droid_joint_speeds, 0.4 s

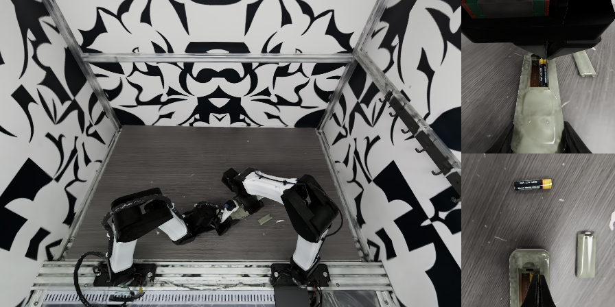R joints 41 102 63 -56 19 102, 253 -159 41, 16 -30 -94, -87 -49 1, 0. L joints -59 115 33 55 1 1, 217 -74 12, 43 -77 -48, -88 -48 -1, 50. Camera -135 -49 871, 62 -1 -78, 0 -100 1

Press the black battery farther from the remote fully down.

[0.01, 0.02, -0.05, 0.07, 0.00, 0.01, 1.00, 0.00, 0.00, 0.00, 0.00, 0.00, 0.00, 0.59]
